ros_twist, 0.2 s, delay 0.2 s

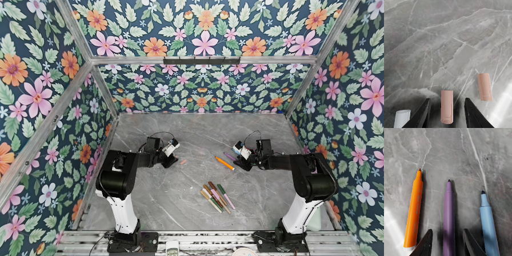R 383 -185 23, 42 56 -71, 77 -63 -4, 42. L 402 165 22, 43 -54 -72, -76 -65 3, 41. Camera -113 57 903, 64 1 -77, 0 -100 -1

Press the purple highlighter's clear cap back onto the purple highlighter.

right_twist: {linear: {x: 0.001, y: -0.003, z: 0.002}, angular: {x: 0.00, y: 0.00, z: 0.00}}
right_gripper: {position: 0.042}
left_twist: {linear: {x: 0.002, y: -0.002, z: 0.004}, angular: {x: 0.01, y: 0.01, z: 0.00}}
left_gripper: {position: 0.042}
